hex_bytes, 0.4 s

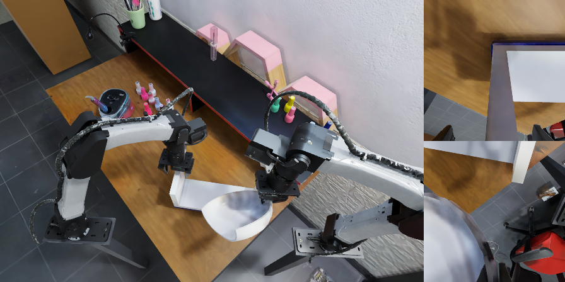R 150 644 224, -16 97 -17, 99 17 0, 10. L -116 807 378, -7 98 -18, 99 4 -16, 70. Camera 965, 1 84 54, 100 -1 0

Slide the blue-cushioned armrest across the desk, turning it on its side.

7EE8018047FA7FA7FDFFF8037FC87680480B8064AD
